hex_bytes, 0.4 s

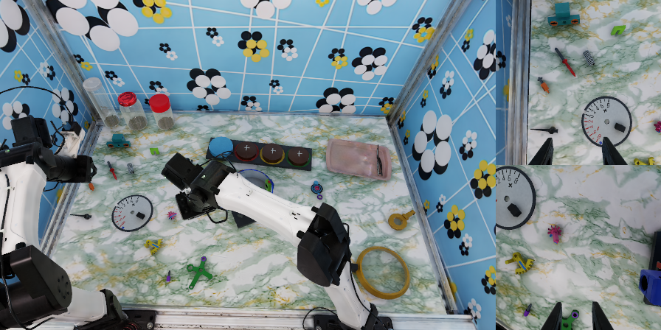R -139 746 366, -28 93 23, 88 16 45, 26. L -428 681 444, 1 87 50, 100 0 -2, 42. Camera 884, 1 83 56, 100 -1 0

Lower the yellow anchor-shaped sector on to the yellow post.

6BF3A6A3F9138BA30BB5D800800800800800800880
